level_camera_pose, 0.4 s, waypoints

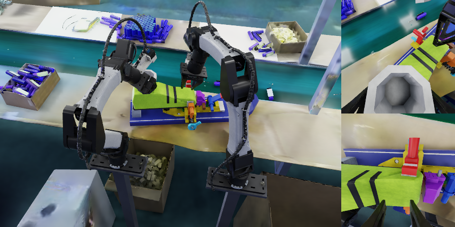R 67 822 884, -25 97 -2, 97 25 4, 39. L -93 775 865, 40 74 54, 76 6 -65, 84. Camera 970, 0 74 67, 100 0 0
R517705471475597498597525504039 L477694466540574554576506435084

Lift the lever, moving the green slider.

R534705471471596496580523444052 L477694466541574554576506435085
